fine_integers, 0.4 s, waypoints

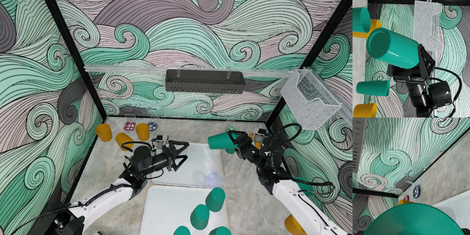R 412 -197 254, 84 48 -25, -1 -45 -89, 80. L 321 14 271, 46 -89 -2, 2 -1 100, 92. Camera -46 39 852, 69 3 -72, 5 -100 1
41245,-19664,25390,-18412,6226,-9978,7972,32109,1406,27092,15501,3891,3682,9170

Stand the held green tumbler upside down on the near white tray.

37012,-14671,26691,-14751,7542,-7446,3866,32109,1407,27090,15502,3886,3677,9255
